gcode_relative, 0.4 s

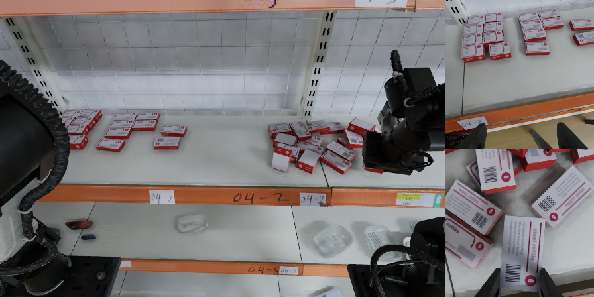R 245 -315 44, 42 -7 -90, -22 -97 -3, 36. L 165 415 137, 74 -14 -65, -17 -99 1, 68. Camera -178 -6 473, 74 5 -67, 4 -100 -3

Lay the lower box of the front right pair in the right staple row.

T1 G91 G1 X0.0 Y0.4 Z-0.2 A0.0 B0.0 C0.0 S21.7
T2 G91 G1 X0.0 Y0.0 Z0.0 A0.0 B0.0 C0.0 S68.9
